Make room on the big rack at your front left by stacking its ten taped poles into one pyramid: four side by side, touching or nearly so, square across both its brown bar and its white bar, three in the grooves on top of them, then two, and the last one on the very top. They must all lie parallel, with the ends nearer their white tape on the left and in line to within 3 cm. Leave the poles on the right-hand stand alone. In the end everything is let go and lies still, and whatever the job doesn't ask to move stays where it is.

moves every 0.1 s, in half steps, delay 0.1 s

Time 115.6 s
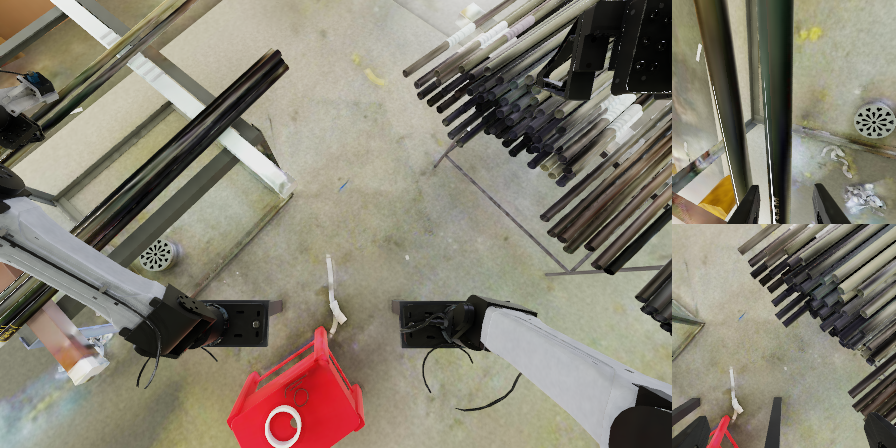C577 R567562300500588547600501498095 L333633333470592525571539442035

L480516516503498505500
L486504515503498505500
L490498510503498505465
L491494508503498505465
L497498502501498502483
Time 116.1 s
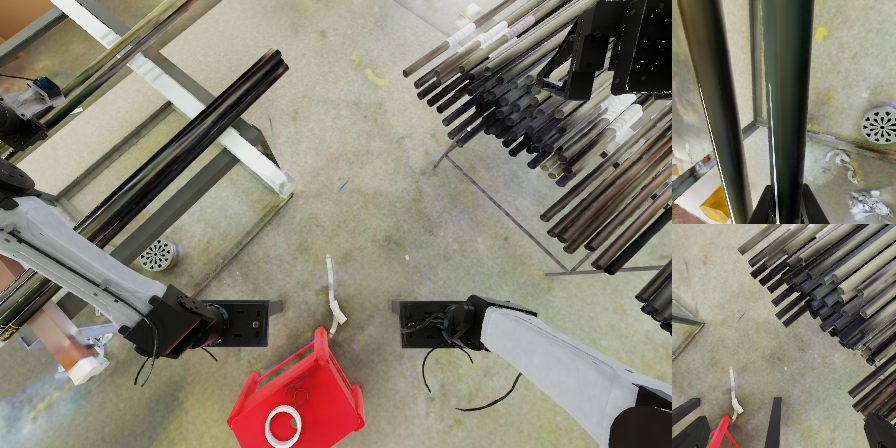C577 R567562300500588547600501498095 L331637335468591527571541442017

L500500500500498500483
L498500501500498500483
L498476501
L499454503
L498430504
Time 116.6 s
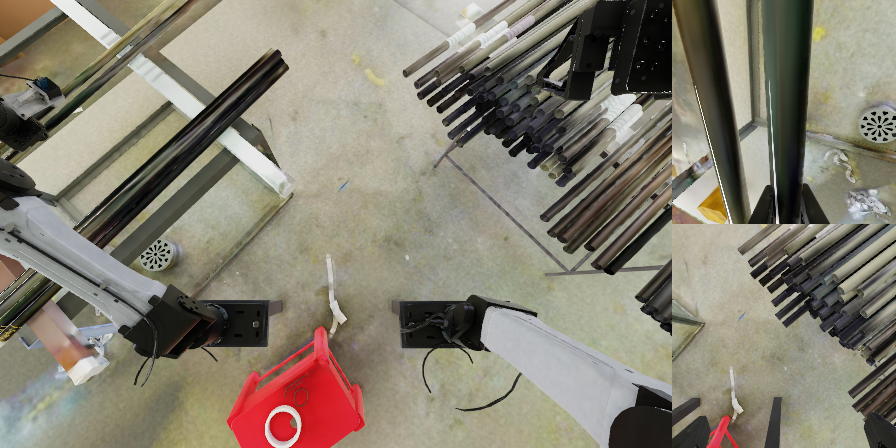C577 R567562300500588547600501498095 L331637335469592526571540442017

L496414505
L517410486494500495490
L539414464485500486490
L563444443481500479490
L575472429479502476490
